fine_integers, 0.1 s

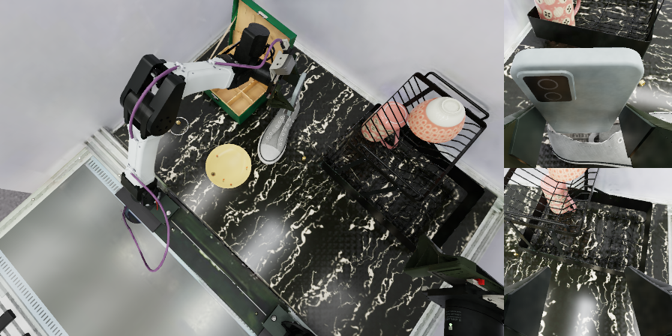R 335 -284 346, 92 19 -34, 20 -98 -2, 84. L 518 148 132, 28 -95 -16, -96 -28 -3, 74. Camera 149 -5 763, 18 16 -97, 67 -74 0
33525,-28446,34614,-24577,-2333,-17263,8360,51778,14771,13169,15371,-11840,13451,7419

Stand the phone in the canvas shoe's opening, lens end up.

33523,-28442,34622,-24567,-2341,-17276,8360,51577,14570,13491,15500,-11684,13017,5544
